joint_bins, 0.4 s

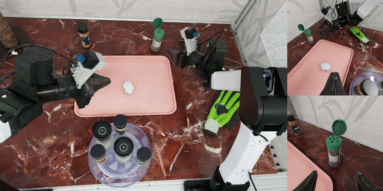R joints -1 119 59 40 -36 -13, 521 -213 92, 77 58 -28, 60 -80 1, 64. L joints -29 74 49 -4 33 16, 291 38 217, 38 -84 -39, -91 -42 1, 0. Camera 7 -1 711, 43 -11 -89, -6 -99 10

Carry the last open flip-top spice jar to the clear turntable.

130 132 131 125 128 127 175 128 128 128 128 128 128 0
